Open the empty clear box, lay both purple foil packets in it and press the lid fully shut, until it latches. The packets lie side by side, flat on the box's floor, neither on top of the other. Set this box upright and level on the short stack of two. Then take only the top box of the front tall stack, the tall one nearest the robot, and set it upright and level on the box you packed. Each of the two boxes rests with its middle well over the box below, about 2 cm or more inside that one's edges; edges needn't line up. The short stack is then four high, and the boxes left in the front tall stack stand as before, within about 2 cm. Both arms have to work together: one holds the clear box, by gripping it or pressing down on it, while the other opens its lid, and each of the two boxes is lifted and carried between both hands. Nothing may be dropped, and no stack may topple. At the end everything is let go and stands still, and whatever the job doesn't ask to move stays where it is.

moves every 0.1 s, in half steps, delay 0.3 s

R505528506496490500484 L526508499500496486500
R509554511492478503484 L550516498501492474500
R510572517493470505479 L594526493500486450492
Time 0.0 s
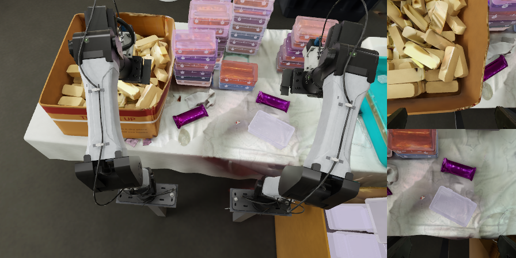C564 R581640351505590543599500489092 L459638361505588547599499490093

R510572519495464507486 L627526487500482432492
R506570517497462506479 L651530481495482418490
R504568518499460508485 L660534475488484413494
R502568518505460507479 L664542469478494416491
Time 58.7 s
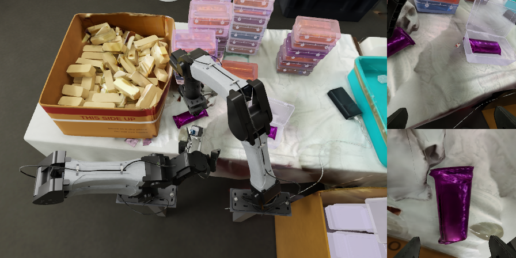C564 R504694369499600498542499409074 L517688325553552567585471456092

hold
hold
hold
hold
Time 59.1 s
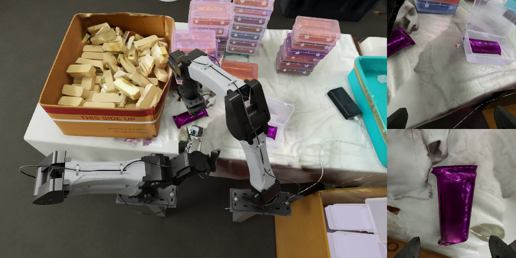C564 R503695369500600498544498410074 L517688325553552567585471456092

R523486487498508504500
R547470474499516510500
R591464449493530513500
R624448437492542517500
R641454429494552517500
R640472423494554515500
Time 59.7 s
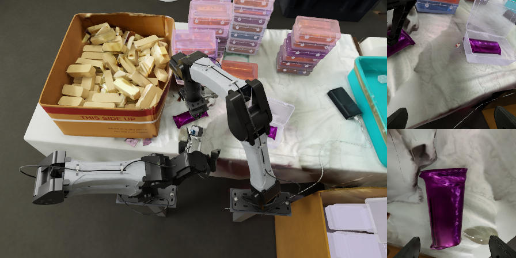C564 R508696366501600494543494410074 L517688325553551567585471456092

R635492416495558511500
R635502414497560508500
R627512417503562506500
R622520422509564505500
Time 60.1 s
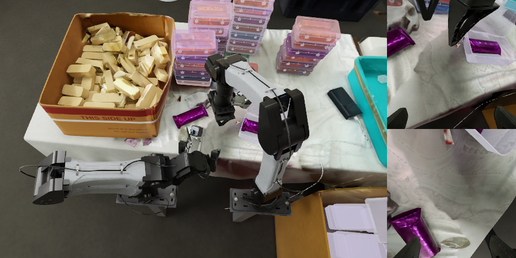C564 R532690355495599491519492402074 L517688325553551567585471456092

R595534435511558505500
R572546445511550505500
R540554463507532505500
R521558471501520506500
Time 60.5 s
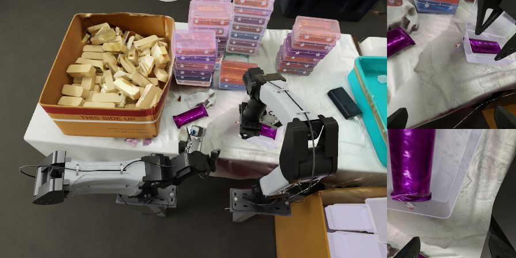C564 R555693343492600496486494401074 L517688325553551567585471456092

R506556483501510506500
R502558486498508504500
R505548491494506505500
R510534499494506505500
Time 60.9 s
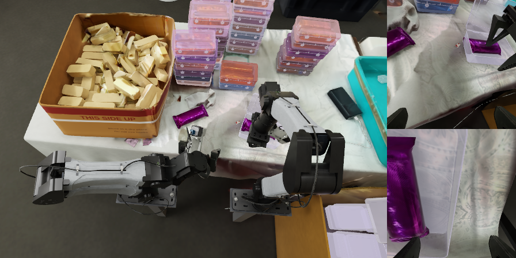C564 R563701340491600502471500404074 L517688325553551567585471456092

R513520505496506504500
R513510511499504506500
R512502517
R511496525505502506500
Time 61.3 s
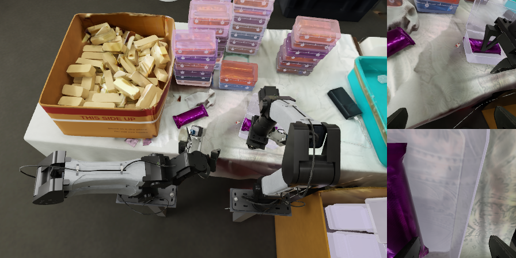C564 R564708340491600501469498405074 L517688325553551567585471456092

R506494519506502503500
R503496512504502504500
R501496508504502504500
R501496508504502504500
